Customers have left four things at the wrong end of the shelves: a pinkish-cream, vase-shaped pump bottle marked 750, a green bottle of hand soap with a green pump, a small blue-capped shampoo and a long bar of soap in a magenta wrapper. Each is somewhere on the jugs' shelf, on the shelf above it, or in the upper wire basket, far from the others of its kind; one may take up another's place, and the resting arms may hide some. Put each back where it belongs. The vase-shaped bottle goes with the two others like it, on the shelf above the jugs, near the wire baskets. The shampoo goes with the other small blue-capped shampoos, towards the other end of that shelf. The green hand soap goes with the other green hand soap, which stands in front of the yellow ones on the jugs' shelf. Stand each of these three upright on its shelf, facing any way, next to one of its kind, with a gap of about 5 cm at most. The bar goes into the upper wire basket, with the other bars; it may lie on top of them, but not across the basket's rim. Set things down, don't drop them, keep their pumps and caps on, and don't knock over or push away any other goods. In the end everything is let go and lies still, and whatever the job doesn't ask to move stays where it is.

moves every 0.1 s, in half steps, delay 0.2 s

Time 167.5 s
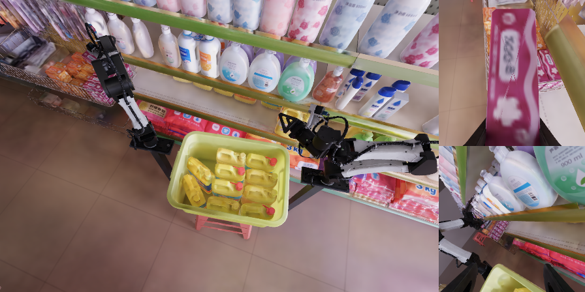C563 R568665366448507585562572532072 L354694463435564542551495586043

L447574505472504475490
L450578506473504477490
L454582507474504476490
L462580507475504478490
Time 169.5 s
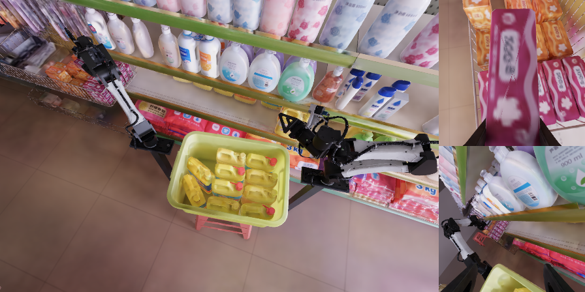C563 R568665366448507585562572532072 L329711477446576536552496586043

L514544475485498490490
L512542476485498490490
L511532480488498493490
L506518486493500496490
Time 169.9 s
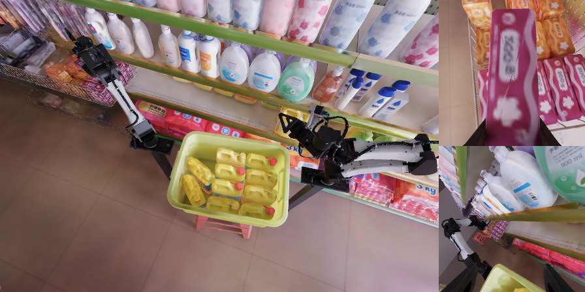C563 R568665366448507585562572532072 L329714476448578533552498586043

L502506491
L501502496
L501502496
hold
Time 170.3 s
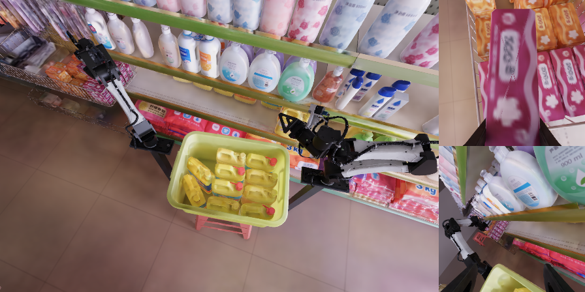C563 R568665366448507585562572532072 L330716475449580531551499586043

hold
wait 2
L500496500
L499492502
L497490503
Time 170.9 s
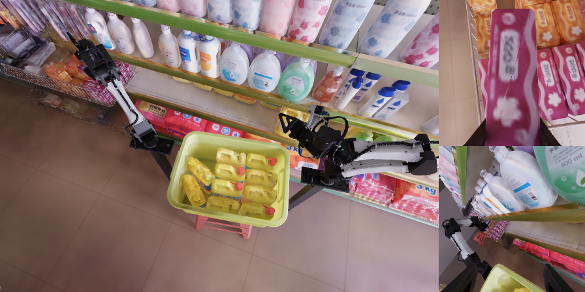C563 R568665366448507585562572532072 L331717474450581530552500586043

L497492503
L497490503
L497490503
L497492503
L499492502
L499492502
L498494501
L500494500
L500494500
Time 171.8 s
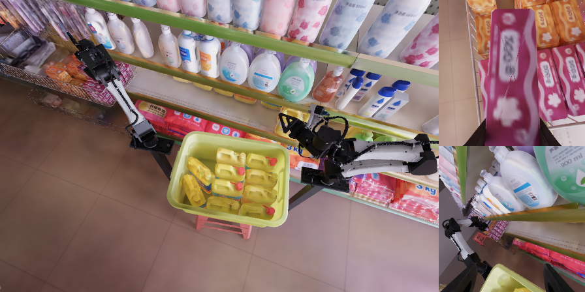C563 R568665366448507585562572532072 L330717474450581531552500586043

L492500509504500501490
L487504518507500502490
L483534515504500499490
L484566509501500496490
L487574506498500494490
L496584499495500491490
L507582496493502490490
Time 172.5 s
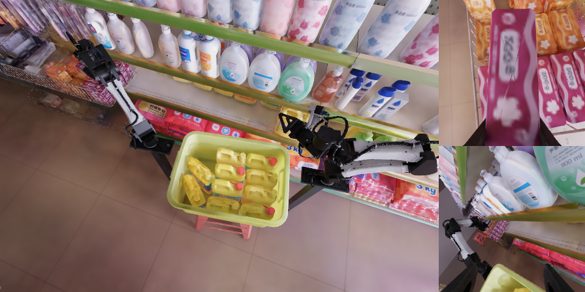C563 R568665366448507585562572532072 L327719475447579532551498586043

L510574497495502491490
L510572499495502491490
L510566499495502491490
L510562499495502491490
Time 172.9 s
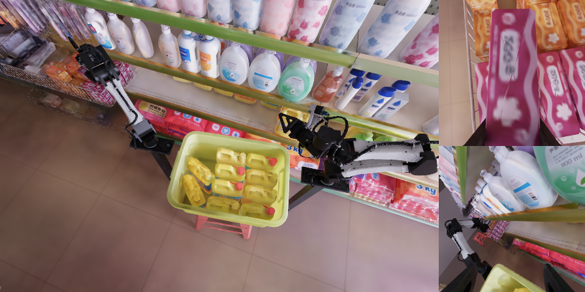C563 R568665366448507585562572532072 L327724475448580531551499586043

L510554497495502491490
L510550497495502491490
L507540502496502493490
L504530505496502493490
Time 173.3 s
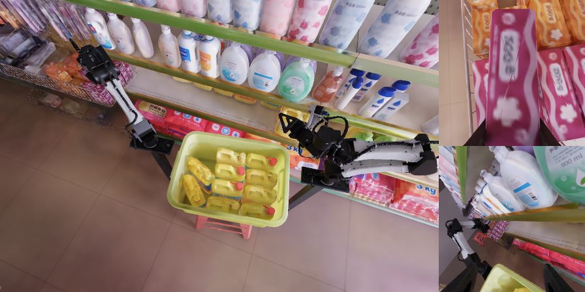C563 R568665366448507585562572532072 L327725475448580531551499586043

L503530503496502493520
L503530503496502493520
L505530503496502493519
L506534500495502491500
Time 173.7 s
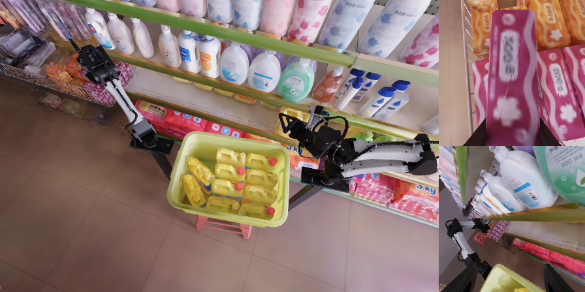C563 R568665366448507585562572532072 L327725475448579532551499586062

L506534500493502491500
L508536500493502491500
L511536495493502491500
L512530492493502491500
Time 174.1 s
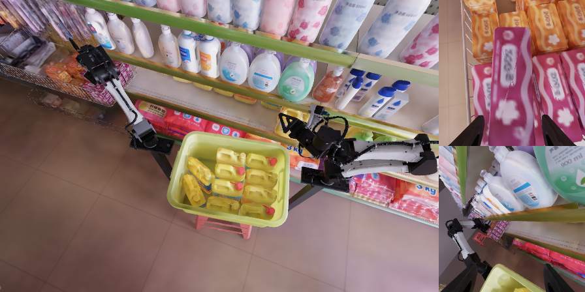C563 R568665366448507585562572532072 L326725476447579532551498586062

L516512489495502491500
L517498487496500493500
L522484483496498495500
L527472478
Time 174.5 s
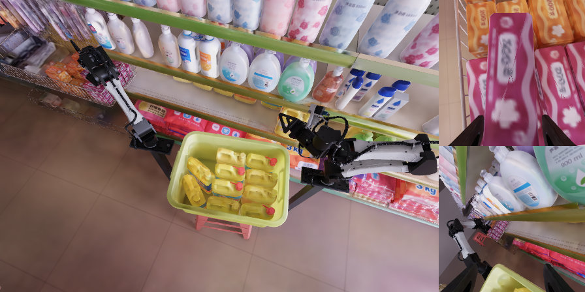C563 R568665366448507585562572532072 L328728475450581530551499586062

L533454476
L540434474
L536418481
L533414484505498505500
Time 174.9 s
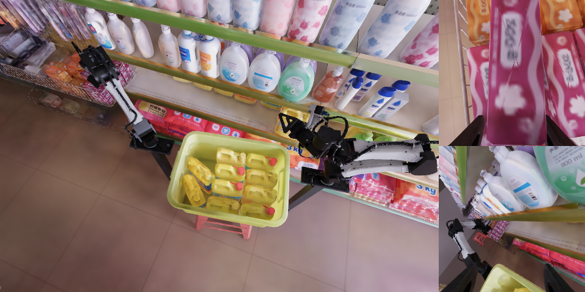C563 R568665366448507585562572532072 L330729472453584527551501586062

L531432491505498505500
L531452493505500503500
L527466494
L523472493
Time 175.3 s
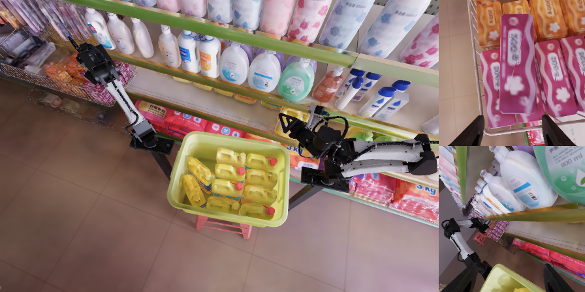C563 R568665366448507585562572532072 L332720471451582530551499586062

L519470495
L520468496
L520468496
L518468497
L515468500
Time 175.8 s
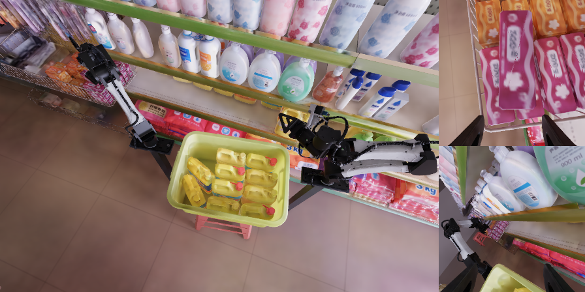C563 R568665366448507585562572532072 L333720470452583529551500586062

L507476502
L504492499
L501506496
L498508494
